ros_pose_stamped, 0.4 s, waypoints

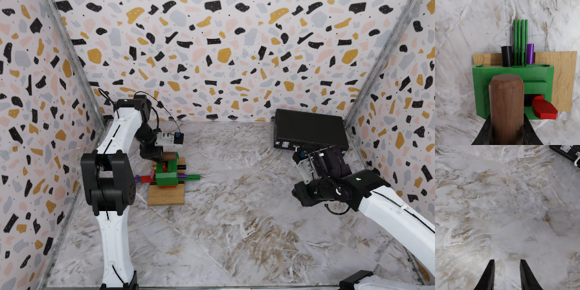R 276 -189 174, 48 20 -85, 39 -92 1, 28. L 450 262 122, 8 -29 -95, -100 -4 -7, 30. Camera -136 88 848, 66 -4 -75, -2 -100 3
right_pose: {position: {x: 0.2762, y: -0.1888, z: 0.1742}, orientation: {x: -0.943, y: -0.192, z: -0.266, w: 0.050}}
right_gripper: {position: 0.0278}
left_pose: {position: {x: 0.4495, y: 0.2622, z: 0.1220}, orientation: {x: 0.711, y: -0.687, z: 0.130, w: 0.075}}
left_gripper: {position: 0.0299}

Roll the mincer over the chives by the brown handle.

right_pose: {position: {x: 0.2763, y: -0.1888, z: 0.1741}, orientation: {x: -0.943, y: -0.192, z: -0.266, w: 0.050}}
right_gripper: {position: 0.0286}
left_pose: {position: {x: 0.4198, y: 0.2651, z: 0.1308}, orientation: {x: 0.718, y: -0.682, z: 0.104, w: 0.093}}
left_gripper: {position: 0.0000}
